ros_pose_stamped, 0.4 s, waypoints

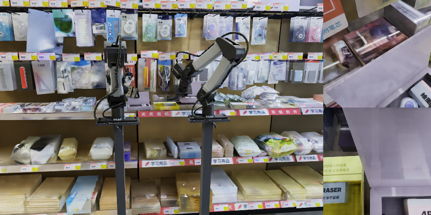R 242 -135 68, 73 -2 -68, -2 -100 0, 9. L 265 162 79, 75 -46 -48, -53 -85 -3, 92. Camera -1194 157 329, 97 -12 -22, -12 -99 0
right_pose: {position: {x: 0.2420, y: -0.1348, z: 0.0680}, orientation: {x: 0.917, y: -0.010, z: 0.399, w: 0.006}}
right_gripper: {position: 0.0087}
left_pose: {position: {x: 0.2650, y: 0.1619, z: 0.0794}, orientation: {x: 0.826, y: -0.246, z: 0.491, w: 0.130}}
left_gripper: {position: 0.0917}

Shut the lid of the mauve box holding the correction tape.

right_pose: {position: {x: 0.2412, y: -0.1348, z: 0.0678}, orientation: {x: 0.916, y: -0.010, z: 0.400, w: 0.004}}
right_gripper: {position: 0.0000}
left_pose: {position: {x: 0.2904, y: 0.1453, z: 0.0772}, orientation: {x: 0.826, y: -0.242, z: 0.492, w: 0.129}}
left_gripper: {position: 0.0924}
